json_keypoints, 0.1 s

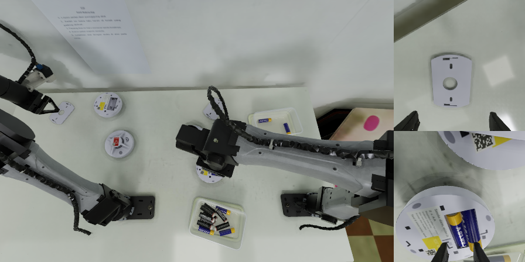R 117 12 62, -10 -3 -99, -38 -92 7, 26. L 339 591 76, 12 -7 -99, -46 -89 1, 71. Camera 43 73 624, 33 -1 -94, -2 -100 0
{"right": {"points": [128.7, 15.9, 181.5, 125.7, 33.5, 60.6, 108.0, -9.2, 63.7]}, "left": {"points": [325.3, 599.7, 195.1, 318.3, 550.6, 76.6, 360.3, 631.8, 75.8]}}

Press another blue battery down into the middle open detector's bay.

{"right": {"points": [135.0, 24.2, 184.7, 134.6, 40.0, 62.4, 103.3, -6.6, 69.6]}, "left": {"points": [325.3, 599.6, 195.1, 318.2, 550.3, 76.6, 360.4, 631.9, 75.7]}}
